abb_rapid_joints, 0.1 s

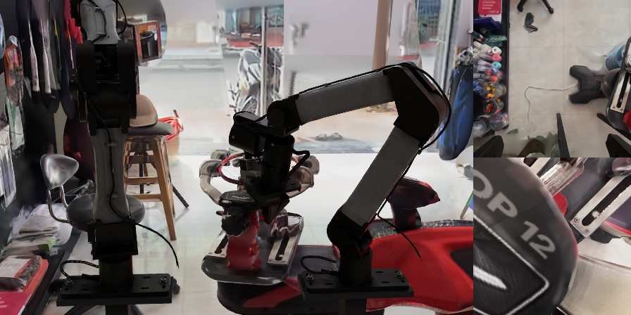R joints 58 63 44 -59 10 30, 126 -72 1032, 25 8 -97, 45 -89 4, 0. L joints 12 76 99 -84 6 11, 275 275 1250, 49 1 -87, 1 -100 -1, 92. Camera -967 62 1501, 95 -6 -29, -6 -100 1
T_ROB_R: MoveAbsJ [57.5,63.0,44.0,-58.9,10.2,30.1], vmax, fine, tool0;
T_ROB_R: g_MoveTo 0.0;
T_ROB_L: MoveAbsJ [12.1,75.7,98.6,-83.5,6.0,10.9], vmax, fine, tool0;
T_ROB_L: g_MoveTo 92.0;

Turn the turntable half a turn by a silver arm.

T_ROB_R: MoveAbsJ [59.8,68.2,49.2,-54.1,9.8,28.4], vmax, fine, tool0;
